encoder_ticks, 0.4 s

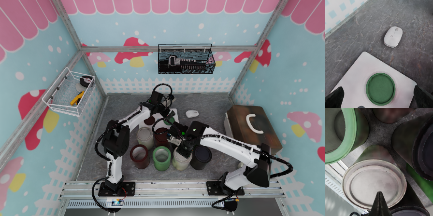R joints 58 88 81 -79 1 1, 154 -68 164, 5 5 -100, 84 -55 2, 0. L joints -29 114 93 -23 18 17, 453 -2 149, 44 -59 -68, -80 -60 1, 99. Camera -115 47 878, 63 0 -78, -1 -100 0
2706,3048,2974,1152,2060,2058,0,1719,3343,3101,1783,2247,2239,99

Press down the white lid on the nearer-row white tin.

2715,3083,2937,1136,2052,2055,0,1718,3364,2979,1956,2260,2251,100
